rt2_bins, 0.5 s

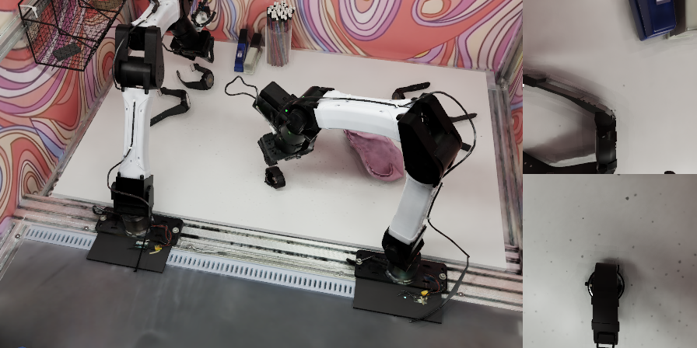R 183 2 121, 33 23 -92, 59 -81 1, 63. L 520 287 107, 35 -22 -91, -20 -97 16, 56. Camera -657 -123 1053, 63 13 -76, 20 -98 0

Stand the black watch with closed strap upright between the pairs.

0 141 146 91 136 128 138 79 128 128 128 128 128 128 100
